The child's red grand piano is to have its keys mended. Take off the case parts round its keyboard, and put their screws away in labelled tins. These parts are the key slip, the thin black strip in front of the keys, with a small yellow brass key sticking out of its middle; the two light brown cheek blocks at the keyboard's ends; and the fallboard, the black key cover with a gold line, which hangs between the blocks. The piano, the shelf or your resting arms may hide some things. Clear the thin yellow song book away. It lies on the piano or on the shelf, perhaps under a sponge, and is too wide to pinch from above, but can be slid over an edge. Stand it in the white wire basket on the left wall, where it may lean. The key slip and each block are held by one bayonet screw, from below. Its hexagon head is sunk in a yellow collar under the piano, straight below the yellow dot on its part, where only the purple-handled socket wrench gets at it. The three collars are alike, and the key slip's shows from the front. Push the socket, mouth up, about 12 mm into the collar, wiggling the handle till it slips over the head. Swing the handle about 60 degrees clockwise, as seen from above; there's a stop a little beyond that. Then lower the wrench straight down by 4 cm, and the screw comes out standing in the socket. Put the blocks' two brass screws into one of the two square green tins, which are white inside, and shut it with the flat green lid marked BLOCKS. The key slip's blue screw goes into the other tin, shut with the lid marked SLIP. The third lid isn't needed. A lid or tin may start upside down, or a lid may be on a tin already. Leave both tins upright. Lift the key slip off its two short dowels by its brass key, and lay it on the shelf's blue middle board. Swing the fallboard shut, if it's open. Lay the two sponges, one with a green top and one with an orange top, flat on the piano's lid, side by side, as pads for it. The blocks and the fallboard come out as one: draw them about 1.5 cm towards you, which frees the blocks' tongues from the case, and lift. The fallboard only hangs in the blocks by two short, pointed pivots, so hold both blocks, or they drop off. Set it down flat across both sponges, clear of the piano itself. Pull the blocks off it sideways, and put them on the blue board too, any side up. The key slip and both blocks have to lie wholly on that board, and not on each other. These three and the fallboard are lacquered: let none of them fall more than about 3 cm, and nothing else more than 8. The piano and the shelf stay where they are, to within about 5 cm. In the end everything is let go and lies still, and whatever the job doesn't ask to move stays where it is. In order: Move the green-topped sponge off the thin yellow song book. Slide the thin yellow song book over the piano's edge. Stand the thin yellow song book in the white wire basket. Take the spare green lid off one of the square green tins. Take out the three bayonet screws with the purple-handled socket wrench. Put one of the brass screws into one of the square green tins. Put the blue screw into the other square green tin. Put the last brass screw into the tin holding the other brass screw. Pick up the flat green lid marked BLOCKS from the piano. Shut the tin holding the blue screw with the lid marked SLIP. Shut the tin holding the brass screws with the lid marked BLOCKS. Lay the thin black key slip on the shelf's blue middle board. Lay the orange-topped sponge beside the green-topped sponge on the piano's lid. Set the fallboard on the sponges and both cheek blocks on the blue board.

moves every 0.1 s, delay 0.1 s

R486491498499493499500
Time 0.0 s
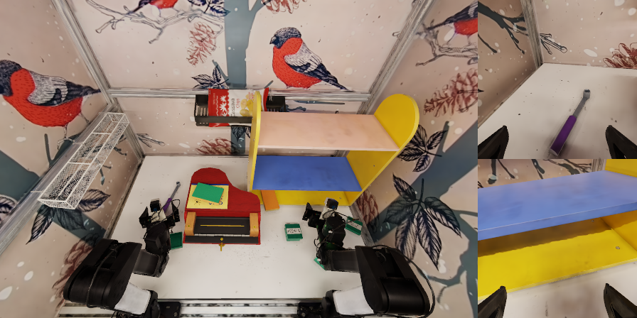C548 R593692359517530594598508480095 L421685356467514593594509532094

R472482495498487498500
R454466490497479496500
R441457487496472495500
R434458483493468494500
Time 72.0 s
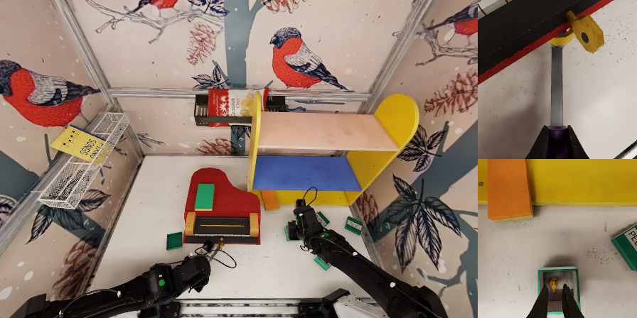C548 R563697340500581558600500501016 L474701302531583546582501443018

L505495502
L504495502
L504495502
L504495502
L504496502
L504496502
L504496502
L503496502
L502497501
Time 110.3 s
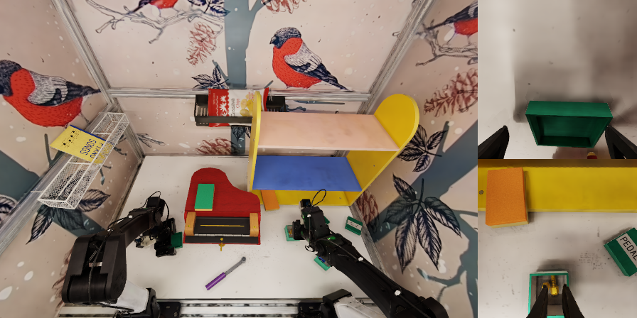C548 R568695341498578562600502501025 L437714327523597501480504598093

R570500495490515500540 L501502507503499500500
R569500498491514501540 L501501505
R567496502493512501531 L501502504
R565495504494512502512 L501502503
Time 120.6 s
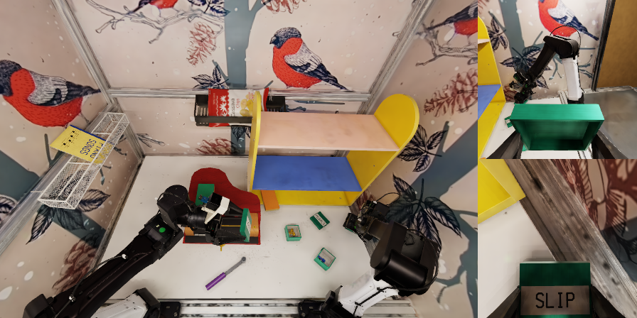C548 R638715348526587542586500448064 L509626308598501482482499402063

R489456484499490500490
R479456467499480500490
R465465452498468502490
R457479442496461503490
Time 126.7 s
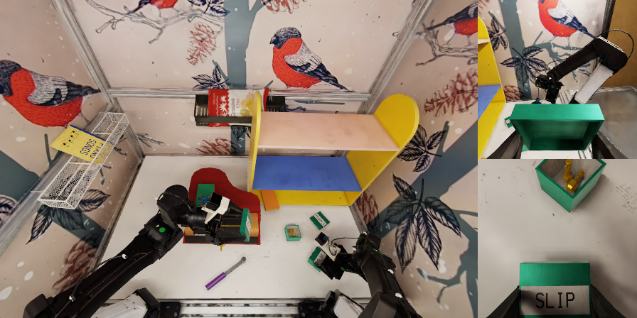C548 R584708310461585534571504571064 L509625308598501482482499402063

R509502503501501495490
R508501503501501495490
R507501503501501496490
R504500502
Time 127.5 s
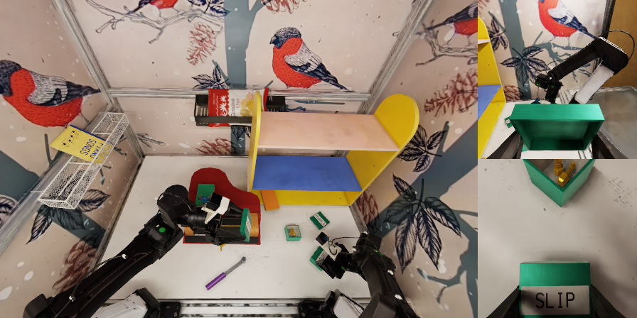C548 R587708311466587535572500569064 L509625308598501482482499402063

hold
R499500500500499501515
R499500500500500501515
R499500500500499501514
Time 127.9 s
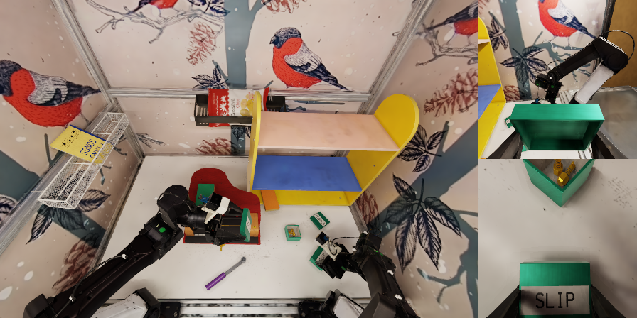C548 R587708311466587535572500569070 L509625308598501482482499402063

hold
hold
hold
hold
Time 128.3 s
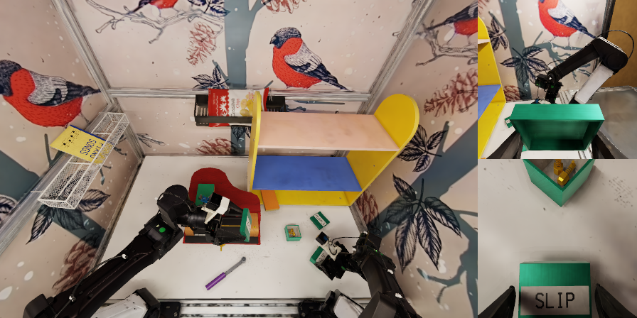C548 R587708311465587535572501570078 L509625308598501482482499402063

R499499500
R501482497
R504466493499500502500
R494446493499501509517
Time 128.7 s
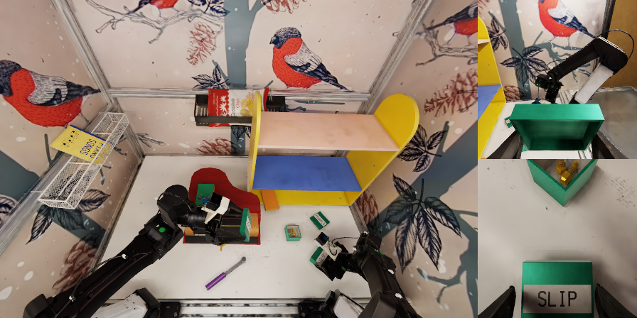C548 R587707310465587534571501570078 L509625308598501482482499402063

R480436493498501517517
R456436489493499529509
R442437487488499536500
R435435488486499540500
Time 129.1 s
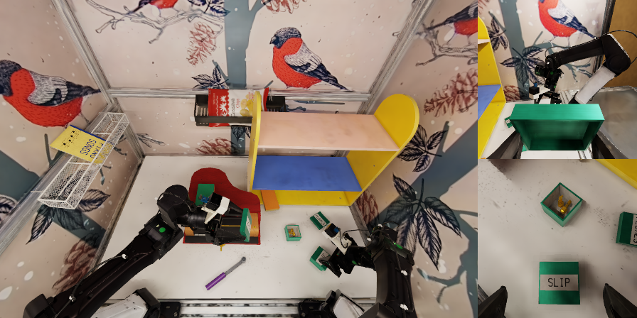C548 R584688311454582536571509570094 L509625308598501482482499402063

R434431490485501542500
R436428490482504540500
R438427491479505539500
R440427495475506535500
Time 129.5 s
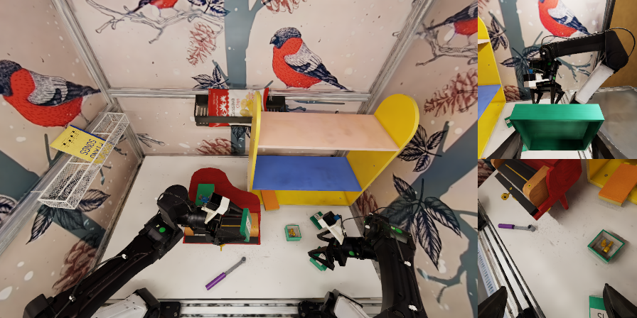C548 R566669311428564526559539571094 L509625308598501482482499402063

R443427499472506531500
R445428500465507527500
R448430500459507524500
R450434500455506521500
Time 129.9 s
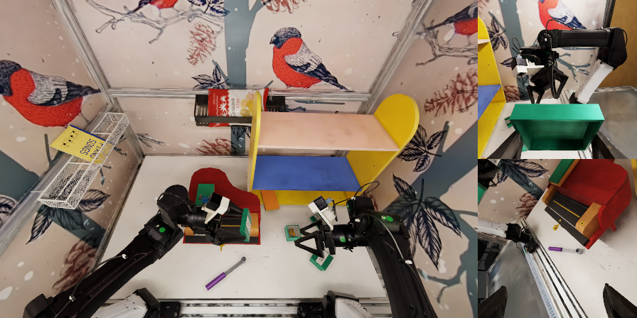C548 R547648310413547512545568558094 L509625308598501482482499402063

R452436501453506518500
R452437501454505516500
R452436502455504516500
R450456502465505512500
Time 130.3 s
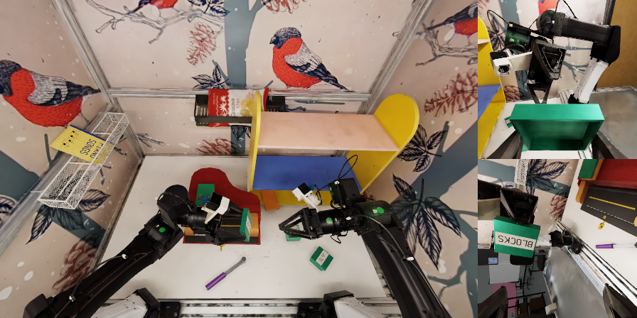C548 R531631308406534496533592522094 L509625308598501482482499402063

R446473502475505508500
R460483503486505506500
R479486510495508504500
R494484517502509504500
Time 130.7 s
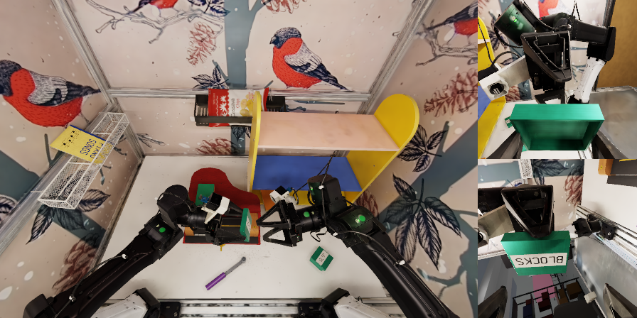C548 R517626305405526485527596494094 L509625308598501482482499402063

R498487512505507503500
R499490508506505502500
R500491507506504502500
R500492505506503502500
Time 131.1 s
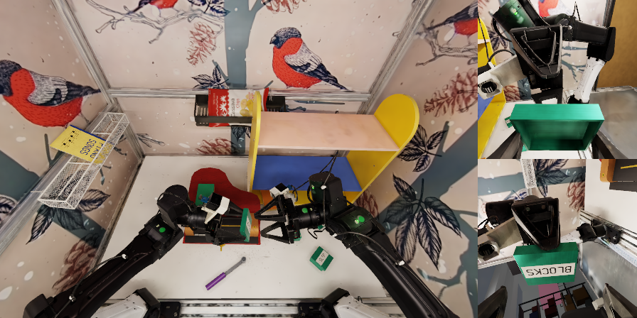C548 R516625308404525489526596490094 L509625308598501482482499402063

R500494503505502502500
R500497502503501501500
hold
hold
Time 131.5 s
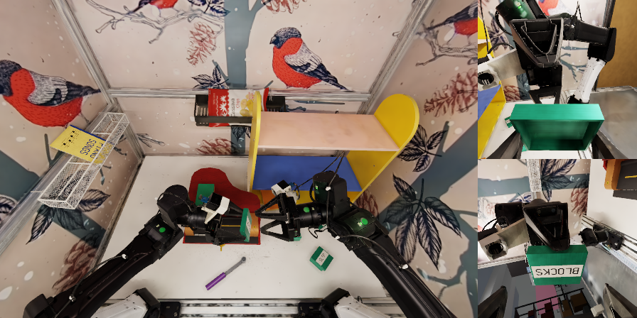C548 R516622309403524493524597495094 L509625308598501482482499402063

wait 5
R492504499500499501500
R485506497500499502500
R478507498
R474503498
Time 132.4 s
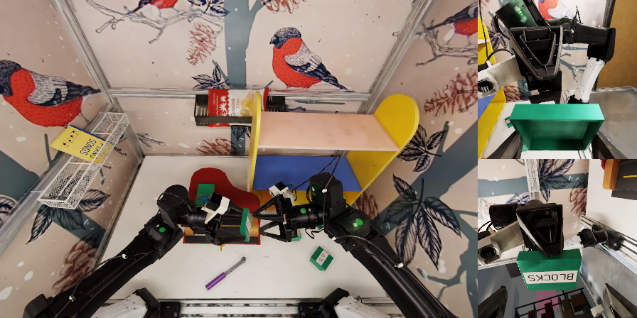C548 R514625309403524493524597494094 L509625308598501482482499402063

R478496500502501503500
R482494501502502503500
R489494503501502502500
R493495502
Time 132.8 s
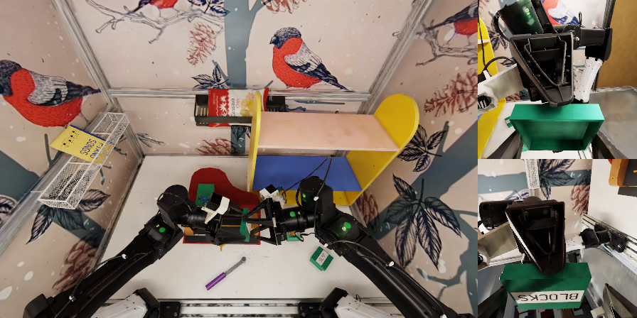C548 R508626307403523491523597495094 L509625308598501482482499402063

R496496502
R497497501
R497497500
R497497500
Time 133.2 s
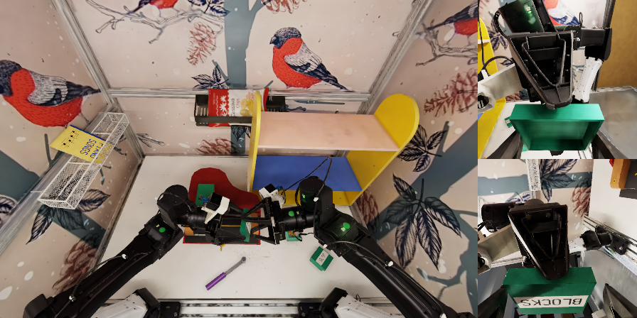C548 R507626308403522493523597495094 L509625308598501482482499402063

R497497500
R498498500
R499497500
R500497500
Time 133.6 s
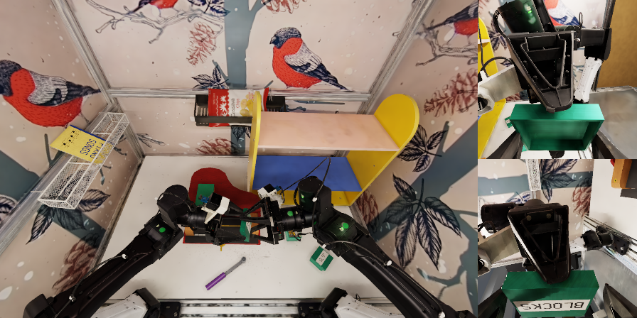C548 R506626308403522492523597495094 L509625308598501482482499402063

R500498500
R500498500
R500498500
R500498500
R500498500
R500498500
R500498500
R500498500
R500498500
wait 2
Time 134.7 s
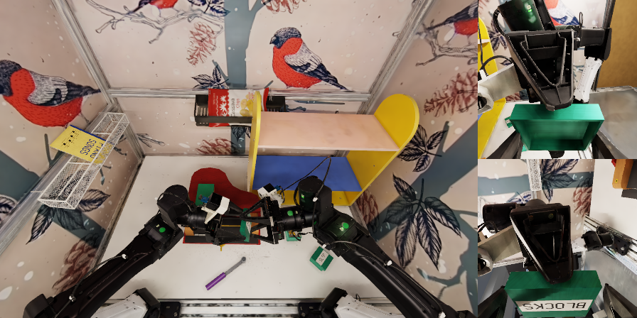C548 R506625308403522492522597495094 L509625308598501482482499402063

hold
hold
R500500500500500500460
R500500500500500500460
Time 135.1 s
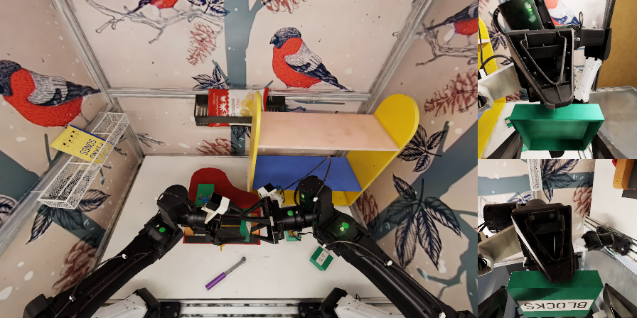C548 R506625308403522492522597495085 L509625308598501482482499402064

R500500500500500500460
R500500500501500500460
R500500500501500500460
R500500500500500500460
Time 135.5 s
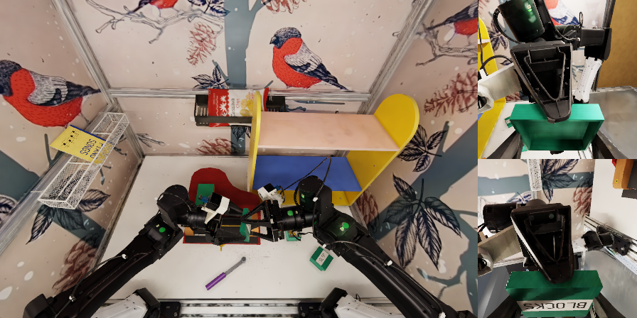C548 R506625308403522493522597495064 L509625308598501482482499402063

hold
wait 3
L500501500499500500523
L500501500499500500523
L500501500500500500520
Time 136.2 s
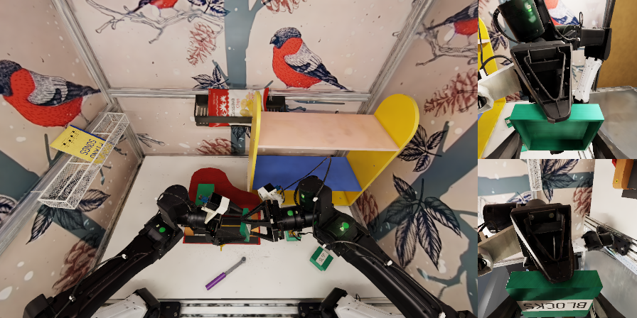C548 R506625308403522493522597495064 L509625308598501482482499402065

hold
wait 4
L485504502498499500500
L469507504497498501500
R512512501495506495490 L453510505495497503500
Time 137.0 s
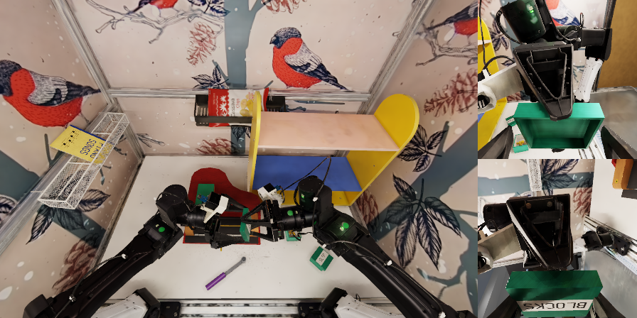C548 R506625308403522493522597495064 L507626310599501484484499401085

R524523503489511490490 L447509500494498504500
R537539504482518485490 L445512499490491509500
R545553506477522480490 L446517500487482515500
R548565506472524477490 L447522501482477519500
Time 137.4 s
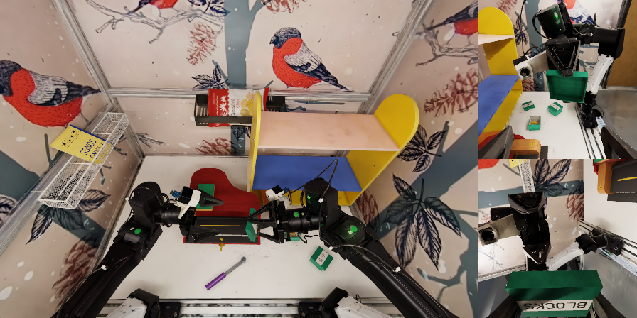C548 R512629309404528501528595486064 L489626315600504498498496400085

R548569506470525476490 L446528500479474521500
R548574507467526475490 L442537500474471522500
R548575506466526475490 L438541498472468523500
R546573508467526475490 L439540494472469522500
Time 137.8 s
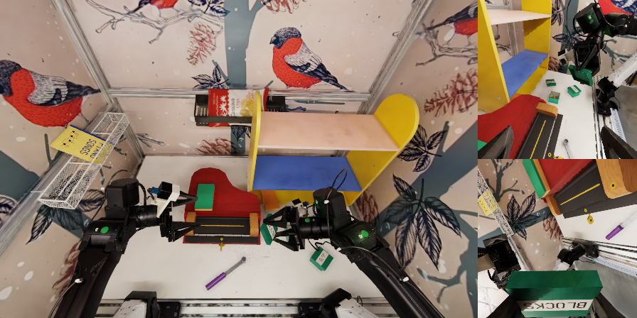C548 R526645313414549516539581456064 L471628321594521526529488405085

R544572509467526476490 L443537490474471521500
R540570513468526476490 L448534489474473519500
R538568516469526476490 L449530491475472518500
R533561527473527478490 L446525497479471519500
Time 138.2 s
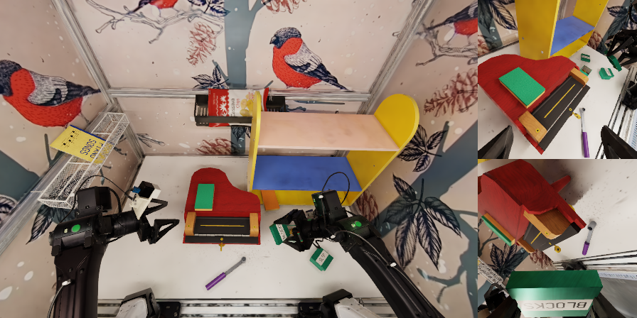C548 R538663320432571519539556427064 L451637323572547550564480426085

R530555536476528479490 L443522502482470520500
R529553538477529479490 L441521504482468520500
R528550539478529479490 L440522504481466519500
R528554532477529478490 L441520506483467519500
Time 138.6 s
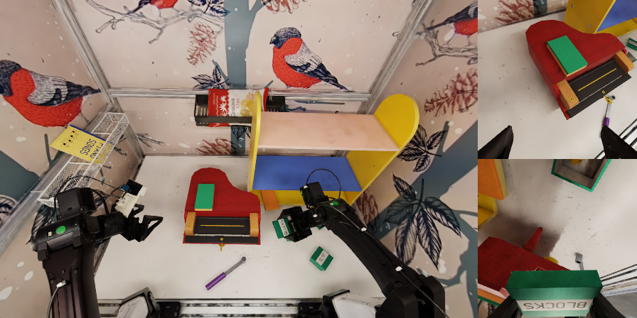C548 R545681331453588512528527408064 L434642325543568559587487452085

R529558524474529477490 L442518508484468519500
R523541511480522482490 L458511506489477513500
R518522500487515488490 L475505502494486508500
R514505492493509494490 L489500499497493504500
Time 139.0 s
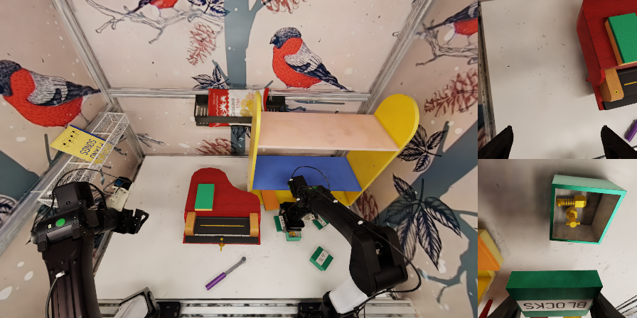C548 R550697340471596502512505401064 L420648327516581557597496477085

R511500490495506496490 L496498498499497502500
R509501489495505497490 L499498498
R509501489495504497490 L500498499
R508500489495503498490 L501498499
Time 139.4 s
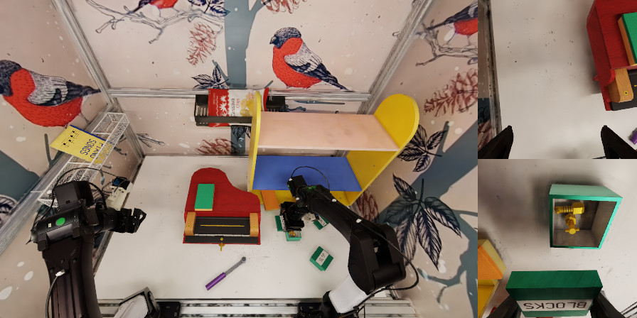C548 R551698341474597502507504400064 L417648328511582556598499482085

R506500489496502498490 L501498499
R503500492497501499490 L502499499
R501500494 L502500499
R501501496 L502501498
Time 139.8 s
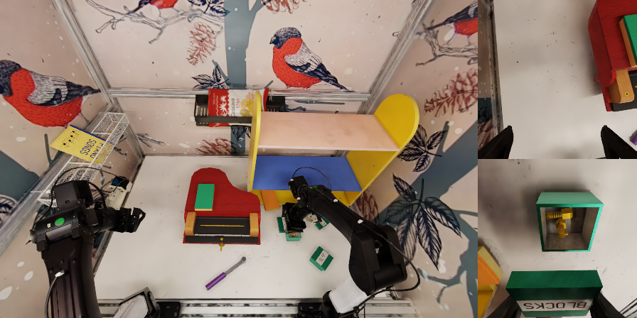C548 R553698339476597499504500400064 L416648328510582556599500483085

R500502497 L501501498
R500502498 L501501498
R500502499 L501501498
hold
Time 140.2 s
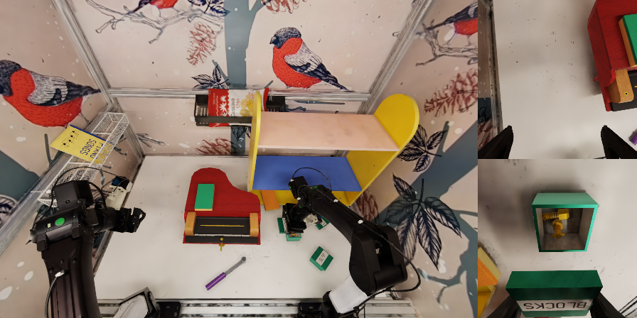C548 R553698339476597498504499400064 L417648328510582556599500483085

hold
hold
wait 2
R503502500495499496490
R507504500490499491490
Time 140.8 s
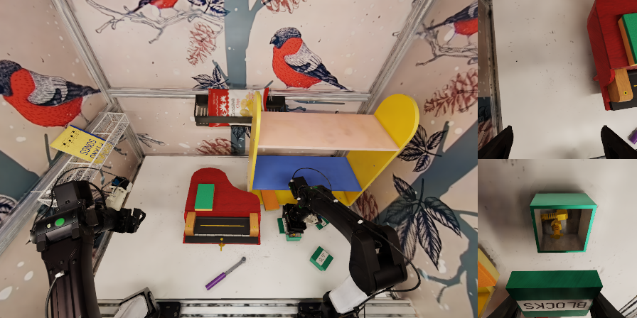C548 R553698338477597498504499400064 L417648327510582556599499483085

R512506503486499485490
R514509505483499481490
R517512500484500483490
R518513494486501486490
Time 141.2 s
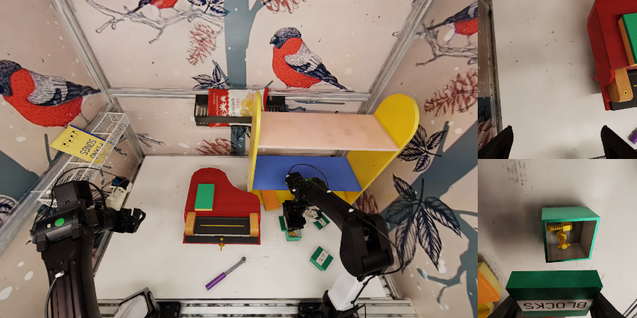C548 R556699341486598490503490401064 L417648327510582556599499483085

R515516490491501491490
R512519493495500494490
R509518494497500496490
R509518494496501497490
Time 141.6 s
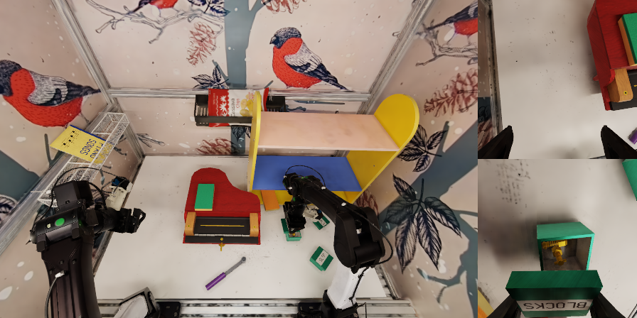C548 R559703340495598482503482402064 L417648327510582556599499483085

R507512497497501497490
R505509499497500498490
R504508498497500498490
R503508497497500498490
